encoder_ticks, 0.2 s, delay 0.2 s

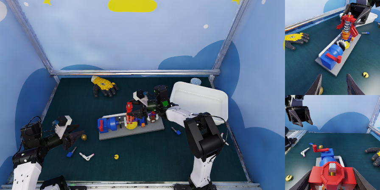R joints 22 107 66 15 -67 -26, 360 3 187, -1 98 -18, 100 1 1, 63. L joints 17 42 32 -32 56 36, 233 234 198, 65 -66 -38, -71 -70 -1, 42. Camera -125 -58 883, 64 -1 -77, -1 -100 0
2298,3269,2794,2219,1288,1755,63,2246,2524,2416,1683,2681,2459,42

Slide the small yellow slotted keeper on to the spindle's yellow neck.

2298,3267,2787,2230,1292,1767,74,2246,2524,2416,1683,2681,2459,42
